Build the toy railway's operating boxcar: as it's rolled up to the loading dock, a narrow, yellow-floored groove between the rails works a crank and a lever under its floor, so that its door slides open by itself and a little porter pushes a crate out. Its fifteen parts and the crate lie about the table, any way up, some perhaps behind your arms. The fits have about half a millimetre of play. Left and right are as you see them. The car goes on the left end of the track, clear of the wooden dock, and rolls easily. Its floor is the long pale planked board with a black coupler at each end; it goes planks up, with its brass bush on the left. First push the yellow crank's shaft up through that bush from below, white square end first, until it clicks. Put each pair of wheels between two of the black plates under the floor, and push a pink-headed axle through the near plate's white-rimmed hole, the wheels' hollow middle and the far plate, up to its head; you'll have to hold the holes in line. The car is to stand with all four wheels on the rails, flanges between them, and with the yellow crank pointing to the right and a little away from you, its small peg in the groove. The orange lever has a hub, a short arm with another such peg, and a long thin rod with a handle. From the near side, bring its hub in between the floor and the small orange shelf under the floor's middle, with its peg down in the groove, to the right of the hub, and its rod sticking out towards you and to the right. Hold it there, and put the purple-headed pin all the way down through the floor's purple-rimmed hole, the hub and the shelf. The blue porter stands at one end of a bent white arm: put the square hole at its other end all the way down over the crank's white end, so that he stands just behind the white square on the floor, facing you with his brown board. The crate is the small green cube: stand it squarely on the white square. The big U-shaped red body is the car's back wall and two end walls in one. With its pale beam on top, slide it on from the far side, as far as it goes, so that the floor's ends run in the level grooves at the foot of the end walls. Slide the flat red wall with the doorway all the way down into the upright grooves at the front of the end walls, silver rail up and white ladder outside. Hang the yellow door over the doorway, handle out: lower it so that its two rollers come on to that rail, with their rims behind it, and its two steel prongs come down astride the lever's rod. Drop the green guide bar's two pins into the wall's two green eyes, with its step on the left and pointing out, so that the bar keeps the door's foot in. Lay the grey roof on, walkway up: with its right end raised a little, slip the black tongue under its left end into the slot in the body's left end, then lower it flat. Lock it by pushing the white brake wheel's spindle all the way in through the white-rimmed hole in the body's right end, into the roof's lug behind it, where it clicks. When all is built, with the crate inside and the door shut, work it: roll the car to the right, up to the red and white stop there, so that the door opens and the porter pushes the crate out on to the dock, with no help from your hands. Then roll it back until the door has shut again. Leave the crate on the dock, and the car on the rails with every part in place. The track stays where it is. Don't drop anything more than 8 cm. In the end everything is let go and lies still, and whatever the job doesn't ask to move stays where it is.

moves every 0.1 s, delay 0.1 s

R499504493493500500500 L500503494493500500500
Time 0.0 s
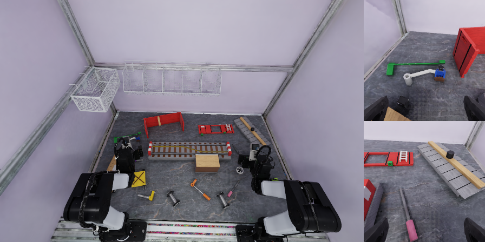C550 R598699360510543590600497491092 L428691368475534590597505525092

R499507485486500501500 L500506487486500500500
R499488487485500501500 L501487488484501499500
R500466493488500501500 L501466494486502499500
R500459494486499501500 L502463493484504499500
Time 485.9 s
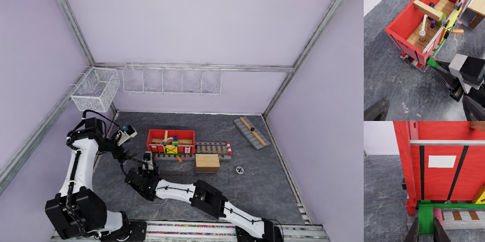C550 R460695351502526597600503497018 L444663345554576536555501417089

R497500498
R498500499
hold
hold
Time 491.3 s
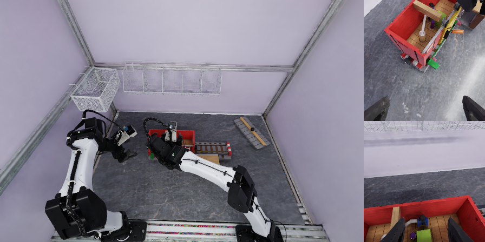C550 R495660369516538591598503482052 L444663345554576536555501417089

R566488544491501499500
R568493540492500499500
R567494539493500500500
R568497536494500501500
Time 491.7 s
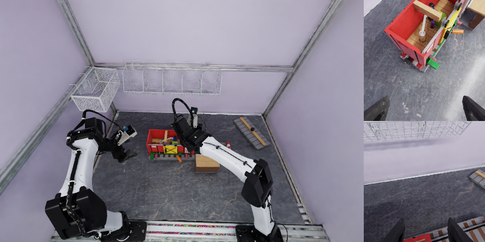C550 R521656383523545586596501474052 L444663345554576536555501417089

R567498536496499503500
R569500532497499503500
R569500531499499503500
R569501528501498503500
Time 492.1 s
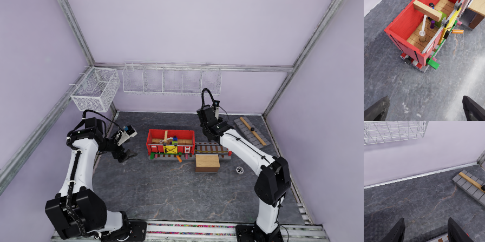C550 R549658392528552581594501467052 L444663345554576536555501417089

R569502527502498503500
R569505524503497503500
R569505523505497503500
R569509520506497502500
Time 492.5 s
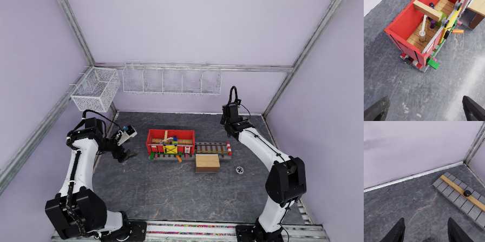C550 R577663398531555578592502461052 L444663345554576536555501417089

R568510519508497501500
R565516518510496500500
R563520517511496498500
R553533515510496497500
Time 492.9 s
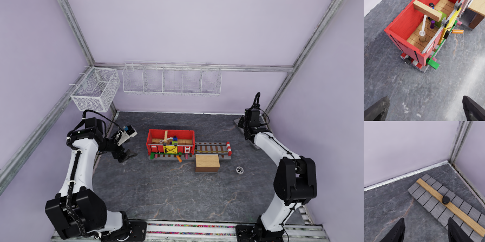C550 R604673398534555576590504457052 L444663345554576536555501417089

R545545514508496497500
R527559512503495497500
R514566508498494498500
R502548507499494499500
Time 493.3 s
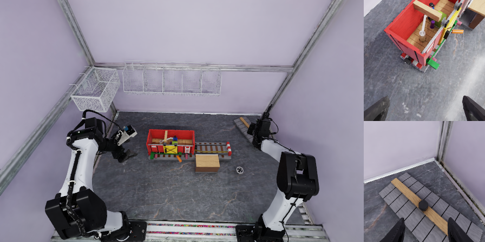C550 R620689397537553577589503455052 L444663345554576536555501417089

R497529508500495499500
R498512509503496499500
R499506508503496499500
R499506507502497499500
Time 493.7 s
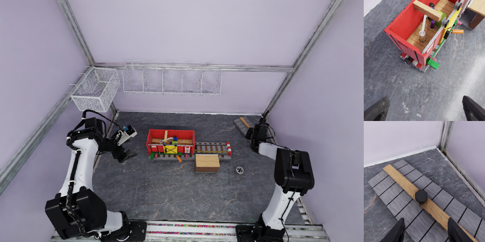C550 R620697398535554577590503457052 L444663345554576536555501417089

R499509505500497499500
R500510504
R500510504
R500509503
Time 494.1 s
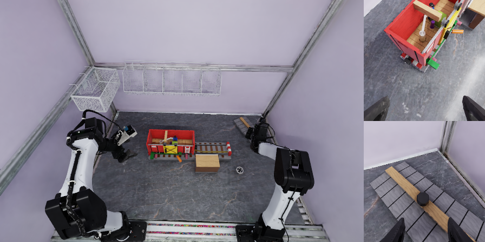C550 R620697398534553577591503458052 L444663345554576536555501417089

R500505502
R500500502
R500498502
hold
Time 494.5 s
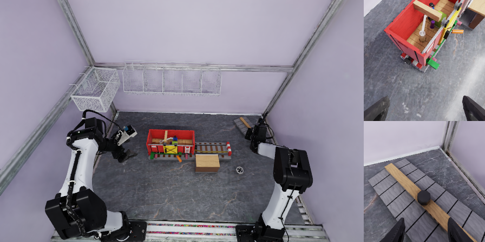C550 R619699399533554578592502460052 L444663345554576536555501417089

hold
hold
R503506509500500500506
R505512518500500500506
R507515525
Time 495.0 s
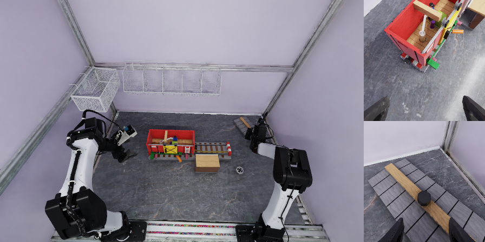C550 R620701400533554577592502460056 L444663345554576536555501417089

R508512526
R507504523
R506500519
R503500511
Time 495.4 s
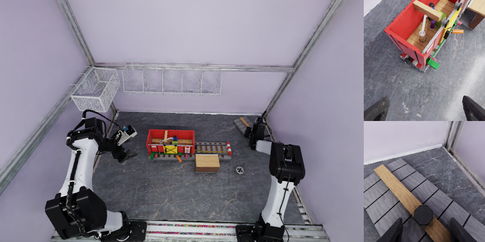C550 R623706407533554577591502459057 L444663345554576536555501417089

R501499507
R500497504
R500497503
R500498503
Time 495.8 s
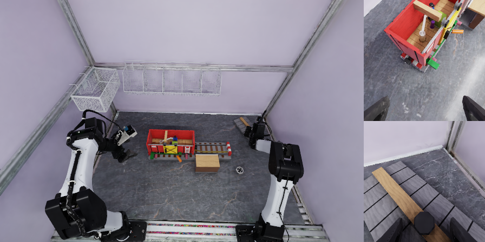C550 R623707408533554578591502460057 L444663345554576536555501417089

R500497503
R500498502
hold
hold
hold
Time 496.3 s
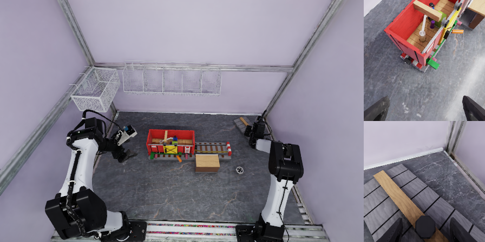C550 R624706409533553578592502460057 L444663345554576536555501417089

hold
hold
hold
hold
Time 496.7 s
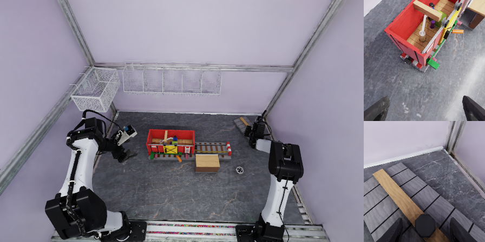C550 R623706409533554578592502460057 L444663345554576536555501417089

hold
R500499501500500500460
R500499501500500500460
R500500500500500500462
R500501499500500500479
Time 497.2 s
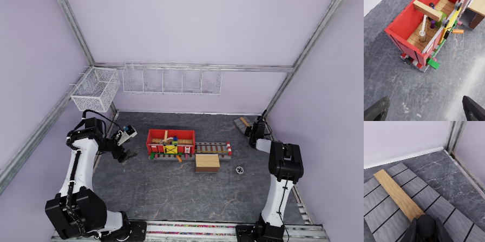C550 R623706409533554578592502460022 L444663345554576536555501417089

R500501499500500500479
R500501499500500500479
R500490498
R500479497498500500490
R500472498499500500490
R500465499501500500490
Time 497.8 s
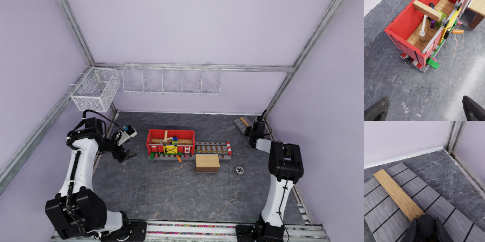C550 R623706409533555577592502460022 L444663345554576536555501417089

R500467500
R500468502504500499490
R500469503505500499490
R500469503506500499490
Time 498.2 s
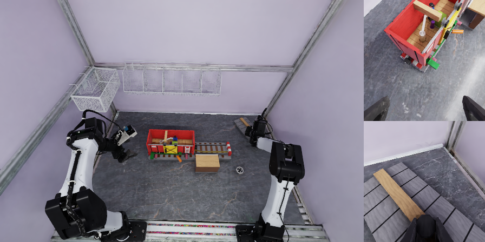C550 R623705408532557575592501460022 L444663345554576536555501417089

R500469503506500499490
R501469503506500499490
R500470504506500499490
R501475505506500499490
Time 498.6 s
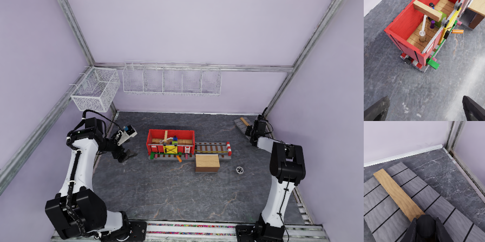C550 R623703408532557575592501460022 L444663345554576536555501417089

R501485504504500499490
R500494503
R500498503
R500498503
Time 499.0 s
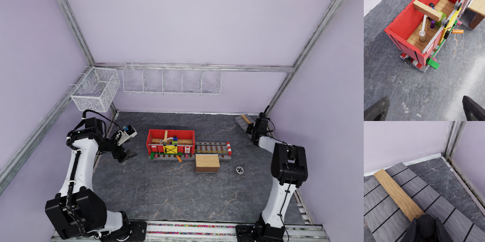C550 R623698408533555577592502460022 L444663345554576536555501417089

R500498503
R500499503
R500500502
hold
R500503500
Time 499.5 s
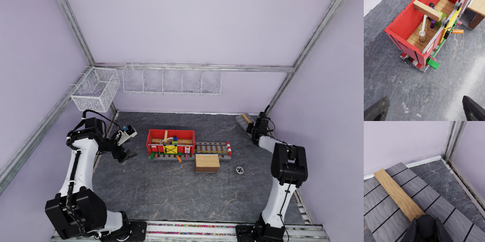C550 R623697409533553578592502460022 L444663345554576536555501417089

R500503500
R500504500
R500504499
R500504500
R500504500
R500504499
R500504500
R500504500
R488499496498497500490 L507504502495502492489
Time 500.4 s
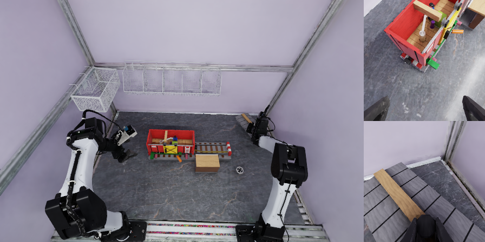C550 R624697409533553578592502460022 L444663345554576536555501417089

R475494492496494501490 L513507503490503484489
R455482487495490500490 L514514517486505474470
R435470483494485500490 L513517527485506467475
R422456479495482500490 L506521538487504463460
